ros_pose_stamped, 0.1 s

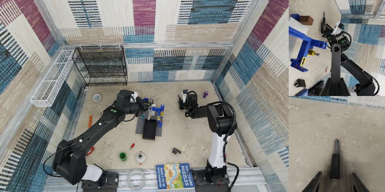R 521 -252 20, 80 10 -58, 13 -99 0, 47. L 335 17 259, 40 -82 -41, 18 -36 91, 14. Camera -112 48 915, 62 0 -79, -3 -100 -2
right_pose: {position: {x: 0.5209, y: -0.2521, z: 0.0204}, orientation: {x: -0.888, y: -0.058, z: -0.455, w: 0.029}}
right_gripper: {position: 0.0468}
left_pose: {position: {x: 0.3353, y: 0.0167, z: 0.2589}, orientation: {x: 0.817, y: 0.189, z: 0.121, w: 0.532}}
left_gripper: {position: 0.0136}

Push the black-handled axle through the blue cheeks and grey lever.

right_pose: {position: {x: 0.5268, y: -0.2490, z: 0.0180}, orientation: {x: -0.888, y: -0.053, z: -0.456, w: 0.030}}
right_gripper: {position: 0.0461}
left_gripper: {position: 0.0000}
